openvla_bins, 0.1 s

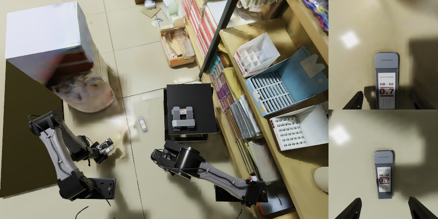R 35 321 1051, 1 34 94, 67 70 -25, 69. L -375 263 1111, 20 15 97, 65 72 -25, 70. Camera 1158, 0 -33 -94

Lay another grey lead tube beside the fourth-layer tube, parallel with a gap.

128 128 128 128 128 128 194 128 129 128 128 128 128 195
